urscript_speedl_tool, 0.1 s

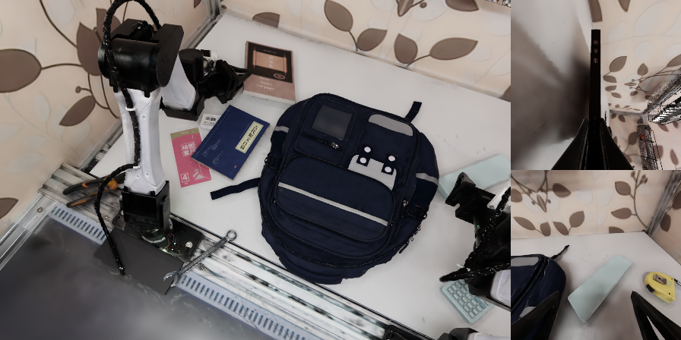R 478 612 304, 37 28 89, 91 8 -40, 93. L -27 653 667, 77 26 58, 28 -96 6, 14. Camera 706, 0 87 49, 100 0 0

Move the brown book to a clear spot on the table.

speedl(in_tool([0.000, 0.000, 0.000, 0.00, 0.00, 0.00]), a=5) # right
rq_move(0) # right
speedl(in_tool([0.000, 0.000, 0.000, 0.00, 0.00, 0.00]), a=5) # left
rq_move(255) # left
